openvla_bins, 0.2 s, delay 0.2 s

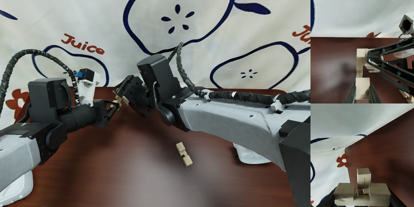R -92 -21 535, -69 -6 72, 55 60 58, 69. L -124 8 527, 53 -22 82, 84 0 -54, 19. Camera 552, -4 -53 -85

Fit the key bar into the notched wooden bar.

129 130 131 128 127 128 75 128 128 128 128 128 128 0
